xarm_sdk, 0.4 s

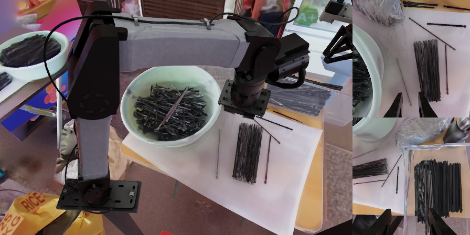R 333 -214 221, 8 54 -84, 90 -40 -18, 50. L 180 34 152, 29 -12 -95, -38 -93 1, 23. Camera -185 172 574, 63 5 -78, 5 -100 -3
right.set_servo_cartesian([332.8, -214.0, 221.0, -168.1, -31.1, 59.8])
right.set_gripper_position(462)
left.set_servo_cartesian([179.6, 34.5, 152.0, 179.6, -18.4, -22.1])
left.set_gripper_position(216)

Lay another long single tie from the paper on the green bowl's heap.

right.set_gripper_position(464)
left.set_servo_cartesian([158.6, -21.0, 110.3, 179.6, -14.8, -18.7])
left.set_gripper_position(218)
